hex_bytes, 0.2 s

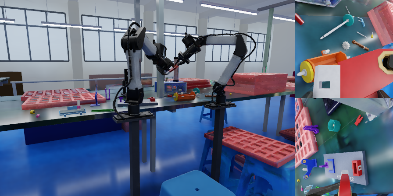R 209 10 1373, -65 66 37, 72 70 1, 12. L 158 46 1340, 54 43 72, 70 -71 -10, 64. Camera 288, 0 18 98, 100 0 0

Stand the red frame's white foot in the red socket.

800800800800800800FFF8097FF7FB7F98077E1B00
